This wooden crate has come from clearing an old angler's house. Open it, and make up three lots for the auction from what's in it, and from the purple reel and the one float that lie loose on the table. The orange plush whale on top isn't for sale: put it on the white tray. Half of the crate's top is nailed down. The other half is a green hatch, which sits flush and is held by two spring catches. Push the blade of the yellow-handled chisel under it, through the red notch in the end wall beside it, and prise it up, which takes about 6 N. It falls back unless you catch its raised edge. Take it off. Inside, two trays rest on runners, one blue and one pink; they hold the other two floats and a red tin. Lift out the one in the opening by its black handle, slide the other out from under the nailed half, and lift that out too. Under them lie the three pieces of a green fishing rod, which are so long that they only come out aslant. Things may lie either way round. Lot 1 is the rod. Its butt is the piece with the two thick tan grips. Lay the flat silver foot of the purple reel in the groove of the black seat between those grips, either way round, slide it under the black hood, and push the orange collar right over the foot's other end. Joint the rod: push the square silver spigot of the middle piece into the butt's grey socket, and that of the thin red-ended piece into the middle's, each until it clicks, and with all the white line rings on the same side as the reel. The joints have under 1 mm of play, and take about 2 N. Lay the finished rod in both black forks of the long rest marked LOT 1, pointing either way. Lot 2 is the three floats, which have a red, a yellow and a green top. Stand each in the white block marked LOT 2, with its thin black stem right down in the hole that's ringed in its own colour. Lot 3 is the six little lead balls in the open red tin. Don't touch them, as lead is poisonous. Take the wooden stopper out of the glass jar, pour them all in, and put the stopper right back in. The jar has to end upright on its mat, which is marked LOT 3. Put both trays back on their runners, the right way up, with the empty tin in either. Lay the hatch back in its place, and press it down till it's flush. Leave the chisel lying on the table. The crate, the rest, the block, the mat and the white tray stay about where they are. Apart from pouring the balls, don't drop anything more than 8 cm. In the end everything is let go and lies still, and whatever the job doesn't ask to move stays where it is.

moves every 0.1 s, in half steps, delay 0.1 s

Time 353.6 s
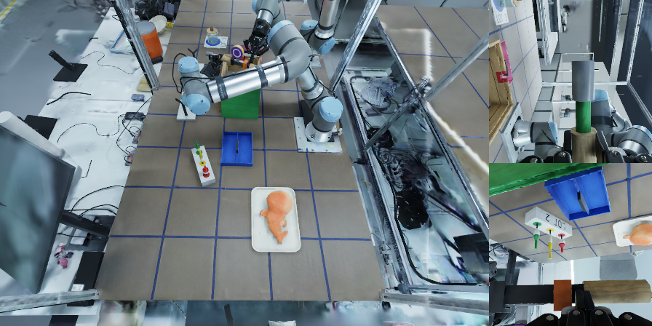C561 R513663476471553420594500466000 L477665488535502594500400502024

R492500504
R492500504
R492500504
R492500504
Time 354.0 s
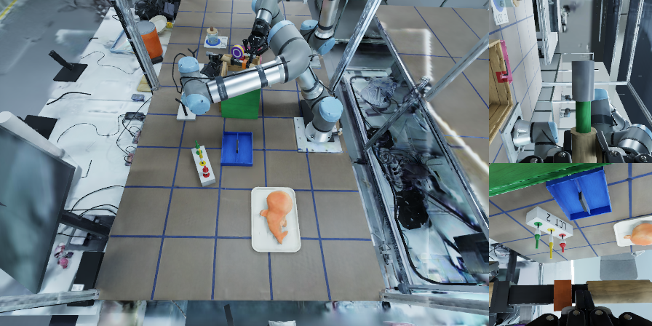C561 R512663477471553420594500466000 L477665488535502594500400502024

R494500502
R494500502
R494500502
R492500504
